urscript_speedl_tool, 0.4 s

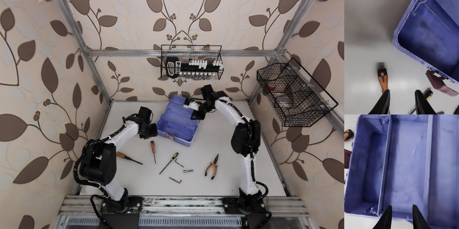R 123 736 591, -50 85 17, 34 1 94, 28. L -117 772 483, 28 91 31, 94 -32 8, 34. Camera 885, -1 77 64, 100 1 0

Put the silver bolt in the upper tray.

speedl(in_tool([-0.035, -0.111, 0.008, 0.07, -0.23, -0.18]), a=5) # right
rq_move(170) # right
speedl(in_tool([-0.021, -0.025, 0.013, 0.06, -0.27, -0.16]), a=5) # left
rq_move(159) # left
